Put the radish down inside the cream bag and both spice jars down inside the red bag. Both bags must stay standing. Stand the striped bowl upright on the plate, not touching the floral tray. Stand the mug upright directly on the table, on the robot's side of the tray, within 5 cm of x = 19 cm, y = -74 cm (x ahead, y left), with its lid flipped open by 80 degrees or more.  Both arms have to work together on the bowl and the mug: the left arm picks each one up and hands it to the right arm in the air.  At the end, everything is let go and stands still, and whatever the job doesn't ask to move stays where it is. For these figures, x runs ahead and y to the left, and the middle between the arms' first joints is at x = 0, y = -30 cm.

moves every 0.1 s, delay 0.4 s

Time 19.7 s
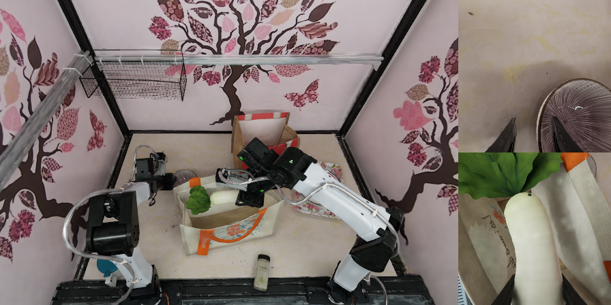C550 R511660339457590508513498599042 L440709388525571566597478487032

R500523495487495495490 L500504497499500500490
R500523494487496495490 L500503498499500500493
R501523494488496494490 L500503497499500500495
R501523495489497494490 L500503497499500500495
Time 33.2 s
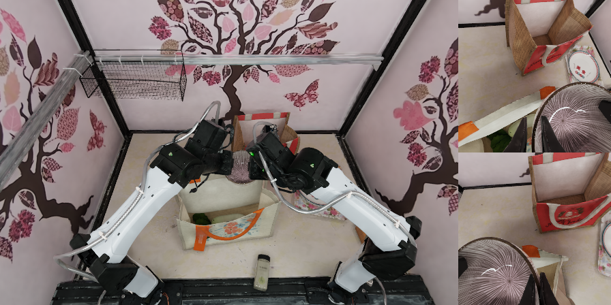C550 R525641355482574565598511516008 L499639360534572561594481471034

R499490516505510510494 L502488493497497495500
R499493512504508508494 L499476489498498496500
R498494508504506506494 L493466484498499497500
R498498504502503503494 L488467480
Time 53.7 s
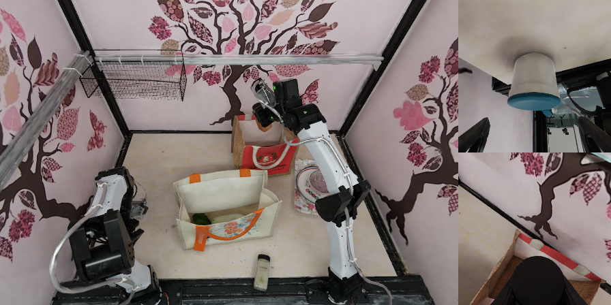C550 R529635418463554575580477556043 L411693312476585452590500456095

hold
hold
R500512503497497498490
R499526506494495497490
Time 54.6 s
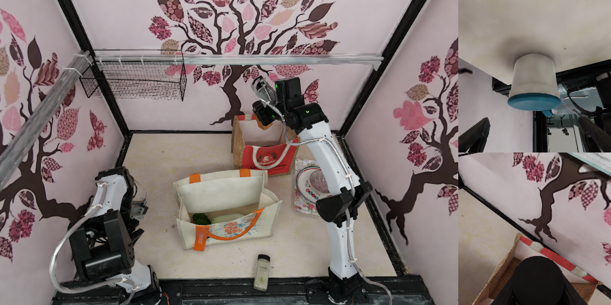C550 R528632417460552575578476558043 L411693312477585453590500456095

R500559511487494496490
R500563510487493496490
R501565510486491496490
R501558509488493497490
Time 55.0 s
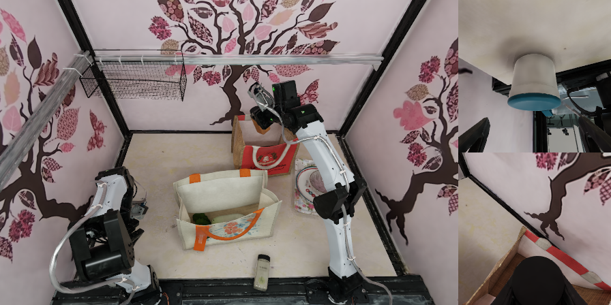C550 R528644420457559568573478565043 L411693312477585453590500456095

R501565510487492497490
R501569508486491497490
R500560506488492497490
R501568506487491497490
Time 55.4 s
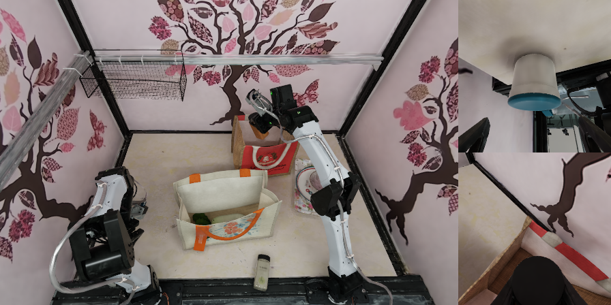C550 R527654423454564561568481571043 L411693312477585453590500456095

R501569505486490498490
R502558503488492499490
R502564503487491499490
R502567501487490499490
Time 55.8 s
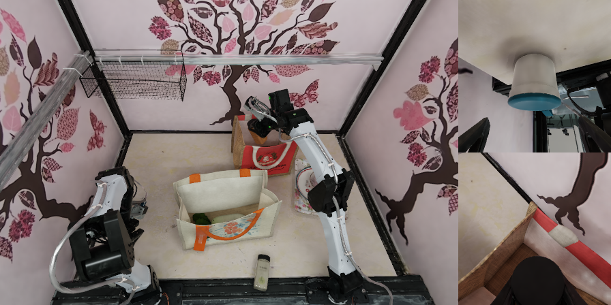C550 R527664425452569554563484576043 L411693312476585453590500456095

R501559499488491500490
R501562498488490500490
R500561496488489500490
R499562495489489501490
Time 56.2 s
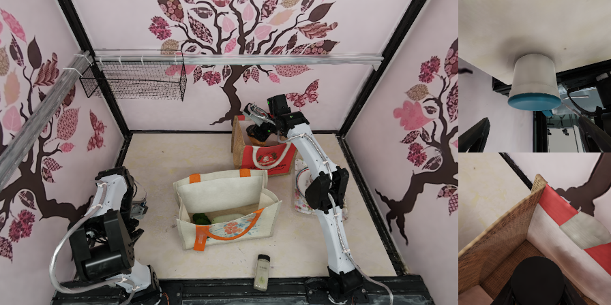C550 R526674426448571547556487582043 L411693312476585453590500456095

R500563494488490501490
R501552493489493501490
R502541495491495501490
R503535496492497500514
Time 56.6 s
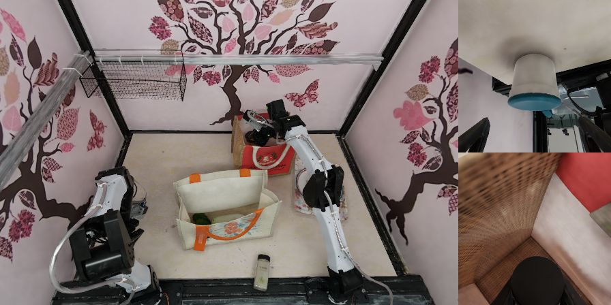C550 R525684427444573539549491587043 L411693312476585453590500456095

R503533496492498500512
R504533496492498500508
R505534496491499500500
R505532496491499499500
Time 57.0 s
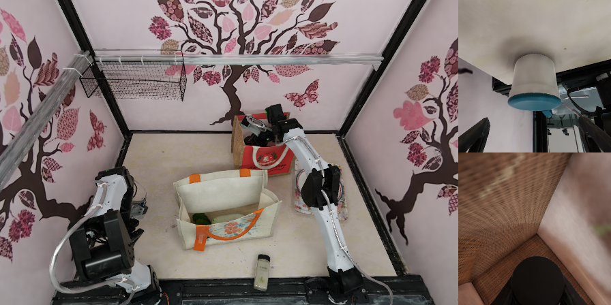C550 R525689426442574535545493589046 L411693312476585453590500456095

R504526496493500499500
R503499496497503499500
R503471497502507499500
R503448498506510499500
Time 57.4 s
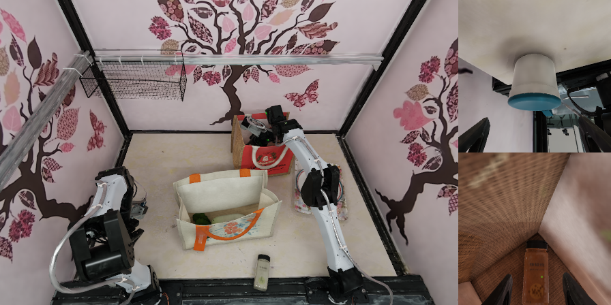C550 R525694426441575532544496590054 L411693312476585453590500456095

R504431499508514498500
R505416499512516498500
R503413497513517499500
R501414493513516499500
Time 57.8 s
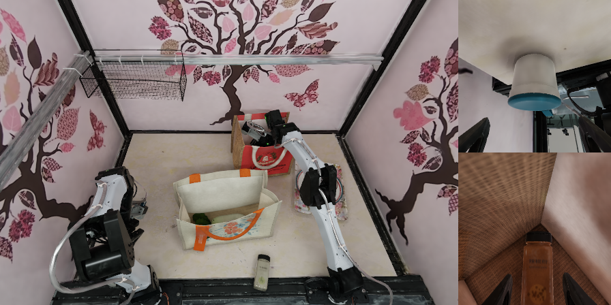C550 R527699425444577529546500589054 L411693312476585453590500456095

R501420491512516500500
R503427490512516500500
R505428489512517500500
R507423488514516502500
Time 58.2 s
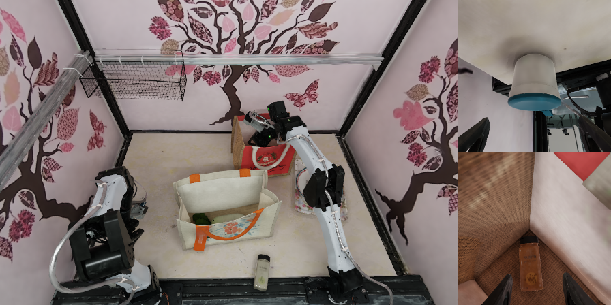C550 R528678426448574543557492582054 L411693312476585453590500456095

R507421486515516503500
R507421486516516504500
R507422487516516505500
R505425482516514505500
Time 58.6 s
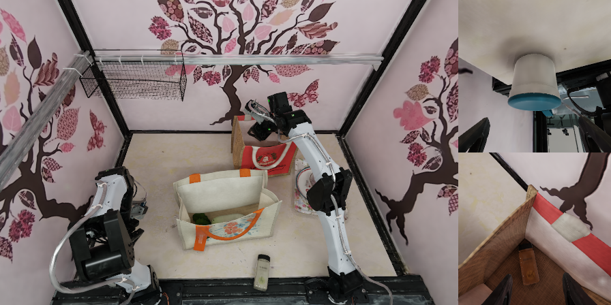C550 R527663423454569555566485574054 L411693312476585453590500456095

R504426476516513504500
R501436465513509500509
R498447457510505497509
R497461453507502494506
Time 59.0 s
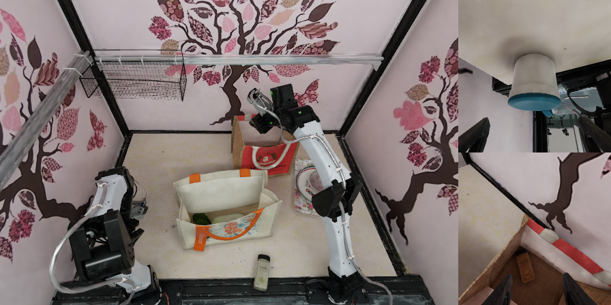C550 R528646419458562566573480565054 L411693312476585453590500456095

R501475465504503494500
R503484464502501492506
R503488462502499490505
R501490453501496488500
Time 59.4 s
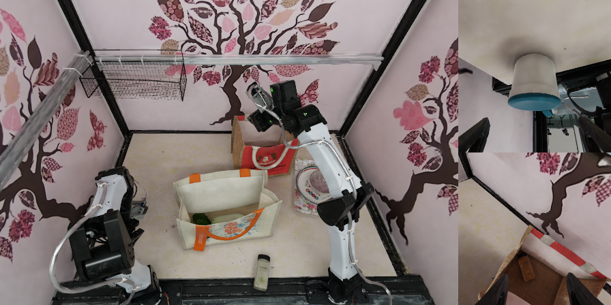C550 R525633408460557572574474562063 L411693312476585453590500456095

R502484460503497491500
R503482459504496491500
R505486458504495490500
R504491453503494488500
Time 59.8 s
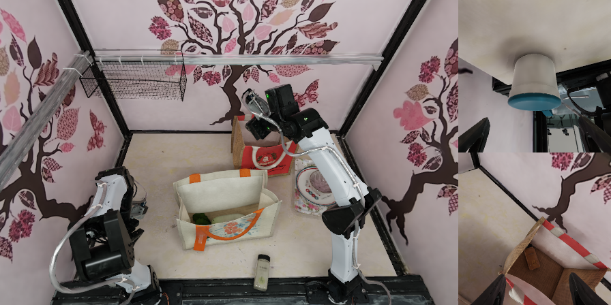C550 R522635398462563568568470567068 L411693312476585453590500456095

R503489462504495491500
R504488463504494491500
R506491462504494490500
R506493456504492488500
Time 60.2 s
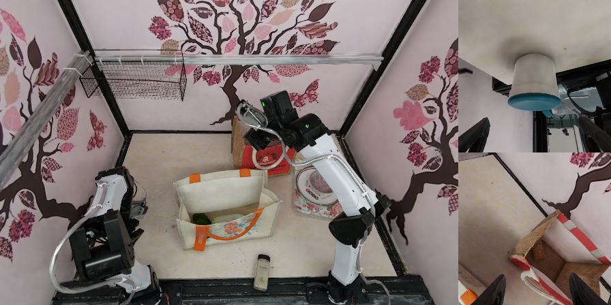C550 R520635385462568563559465573068 L411693312477585453590500456095

R504494450504490488500
R505493450505489488500
R508494456505490489500
R508496457505489489500
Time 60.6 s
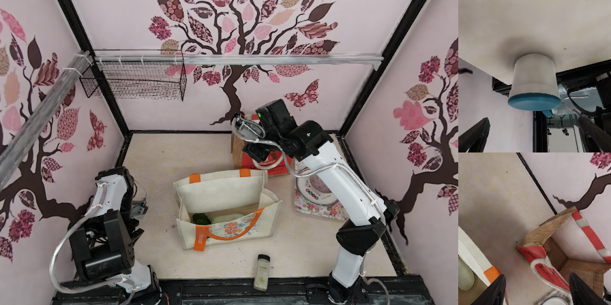C550 R518636374462572559547460579068 L411693312477585453590500456095

R509498457505488489500
R509498461505489490500
R509498460505488490500
R509498459505487490500
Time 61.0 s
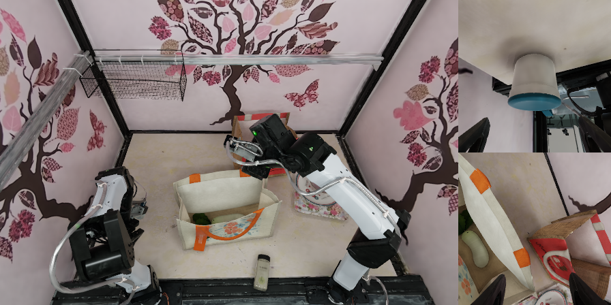C550 R517638359462576553530456585068 L411693312477585453590500456095

R510498464505488491500
R510501463505487491500
R511502462506486491500
R511502467505488492500
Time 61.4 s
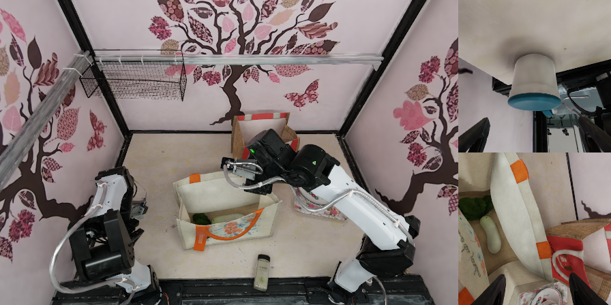C550 R516641346461579547511454588068 L411693312477585453590500456095

R511503466506487491500
R512505467506486491500
R512504472505488492500
R512506471505487491500
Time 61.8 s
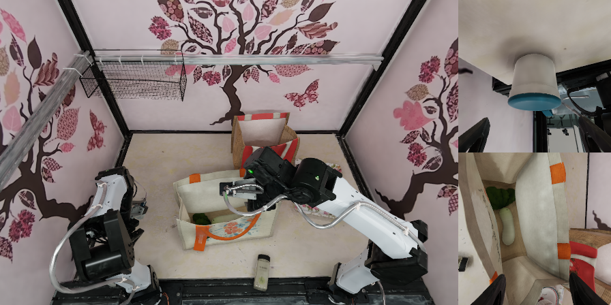C550 R515644333461583540491453588068 L411693312477585453590500456095

R512509470506485491500
R512508474505488492500
R513511474505487491500
R513512475506486491500
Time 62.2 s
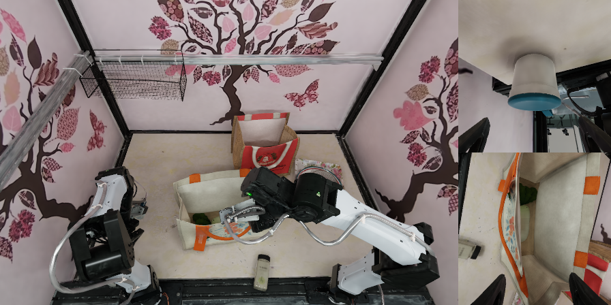C550 R516648324462586535474454585068 L411693312477585453590500456095

R513510480506488492500
R513513479506487491500
R513516481506487490500
R513514484506489491500
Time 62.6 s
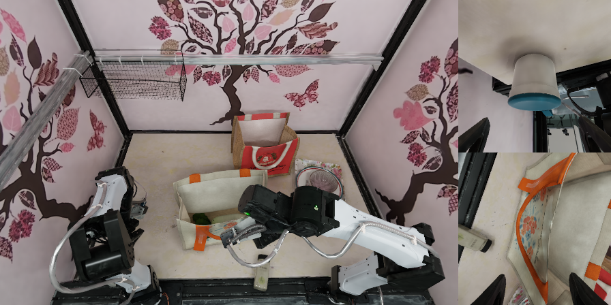C550 R517654314466589530456457579068 L411693312477585453590500456095

R512517484506488490500
R513521485507487489500
R512518488507489490500
R511522487507488489500
